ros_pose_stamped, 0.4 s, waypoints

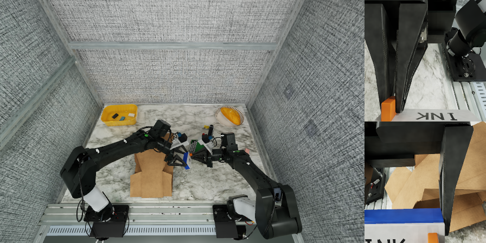R 216 -112 184, 7 96 -27, 92 -16 -35, 6. L 198 -70 198, -30 -84 -46, -93 15 33, 72. Camera -125 -52 873, 63 -1 -78, 0 -100 0
right_pose: {position: {x: 0.2162, y: -0.1122, z: 0.1844}, orientation: {x: -0.673, y: -0.426, z: -0.360, w: 0.486}}
right_gripper: {position: 0.0061}
left_pose: {position: {x: 0.1980, y: -0.0705, z: 0.1976}, orientation: {x: 0.614, y: -0.592, z: 0.213, w: 0.476}}
left_gripper: {position: 0.0716}

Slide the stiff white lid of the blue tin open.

right_pose: {position: {x: 0.2205, y: -0.1112, z: 0.1874}, orientation: {x: -0.673, y: -0.427, z: -0.365, w: 0.480}}
right_gripper: {position: 0.0000}
left_pose: {position: {x: 0.1993, y: -0.0704, z: 0.1965}, orientation: {x: 0.618, y: -0.592, z: 0.213, w: 0.472}}
left_gripper: {position: 0.0606}
